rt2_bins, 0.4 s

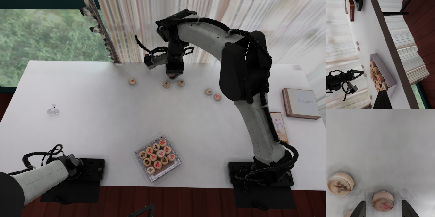R 392 -19 20, -1 6 -100, 100 5 -1, 43. L -104 41 65, 67 -59 -46, -34 31 -89, 0. Camera -38 2 614, 41 2 -91, 2 -100 -1

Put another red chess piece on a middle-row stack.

0 128 128 128 128 129 128 142 128 128 128 128 128 128 255
